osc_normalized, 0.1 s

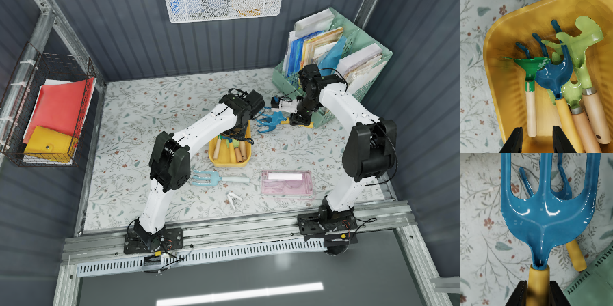R 358 -241 126, 19 17 -97, 92 -37 11, 19. L 342 9 114, 36 17 -92, -28 -92 -28, 27. Camera -163 38 922, 46 -3 -89, -10 -99 -2

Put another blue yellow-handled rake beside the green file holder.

[-0.001, -0.008, -0.122, 0.011, 0.018, 0.079, 1.00, 0.013, 0.005, -0.015, -0.006, -0.013, 0.006, 0.42]
